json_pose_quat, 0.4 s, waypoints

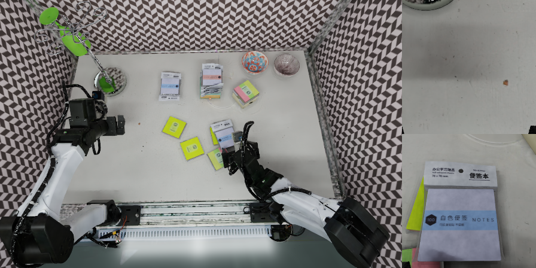R 244 -162 51, 75 20 -63, 28 -96 4, 94. L 328 305 138, 56 0 -83, 0 -100 0, 94. Camera 3 -25 891, 34 0 -94, -2 -100 0
{"right": {"position": [0.244, -0.162, 0.051], "rotation": [0.046, -0.892, -0.136, -0.430], "gripper": 0.094}, "left": {"position": [0.328, 0.305, 0.138], "rotation": [0.001, -0.956, 0.003, -0.292], "gripper": 0.094}}

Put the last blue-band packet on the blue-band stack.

{"right": {"position": [0.282, -0.139, 0.035], "rotation": [0.073, -0.873, -0.142, -0.462]}, "left": {"rotation": [0.002, -0.956, 0.001, -0.292], "gripper": 0.095}}
